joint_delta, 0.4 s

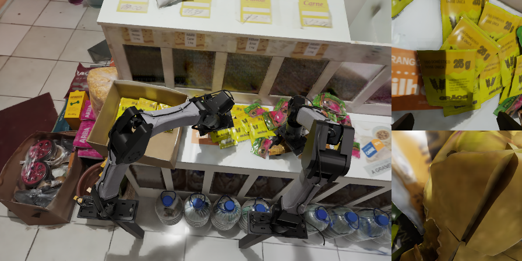R joints -7 105 66 -48 15 48, 318 -389 33, 1 -25 -97, -83 -54 13, 91. L joints -50 122 99 -40 -5 -64, 348 -75 94, 37 -28 -89, 19 -91 37, 92. Camera -184 -9 919, 52 2 -85, 8 -100 2

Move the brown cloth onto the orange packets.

R512503501482524503501
